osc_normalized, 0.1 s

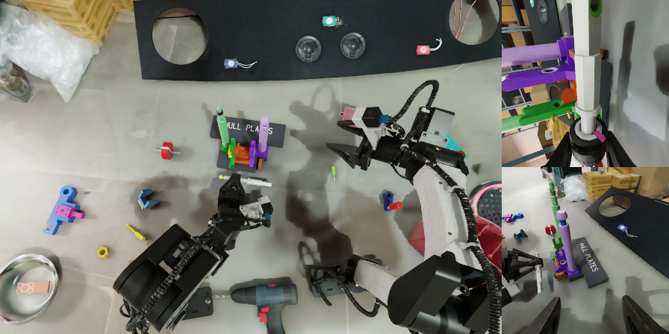R 327 -222 226, 57 75 -34, 79 -61 -1, 59. L 300 31 52, 90 -25 -35, -31 16 -94, 32. Camera 87 17 829, 30 -5 -95, -15 -99 0

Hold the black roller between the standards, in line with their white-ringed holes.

[0.000, 0.000, 0.000, 0.000, 0.000, 0.000, -0.27, 0.002, -0.002, -0.001, 0.000, 0.000, 0.000, 1.00]
